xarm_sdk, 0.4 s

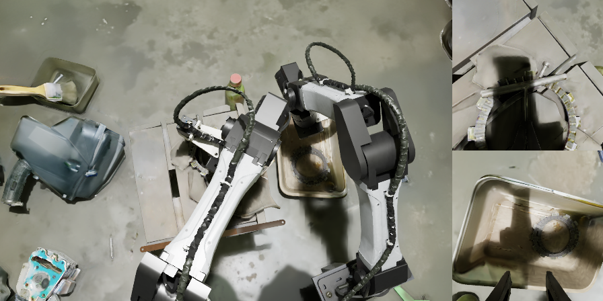R 391 -340 160, -8 -33 -94, -99 13 4, 37. L 364 -51 357, 37 27 -89, 66 -75 5, 2. Camera 160 10 1094, 26 -11 -96, -37 -93 1
right.set_servo_cartesian([391.1, -339.7, 160.2, 177.7, -20.0, -96.5])
right.set_gripper_position(340)
left.set_servo_cartesian([363.5, -51.4, 357.1, 176.6, -27.0, 42.9])
left.set_gripper_position(17)

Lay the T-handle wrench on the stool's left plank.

right.set_servo_cartesian([394.4, -307.3, 245.8, 176.9, -16.4, -75.0])
right.set_gripper_position(342)
left.set_servo_cartesian([379.7, -1.4, 415.4, 172.1, -22.7, 31.7])
left.set_gripper_position(0)
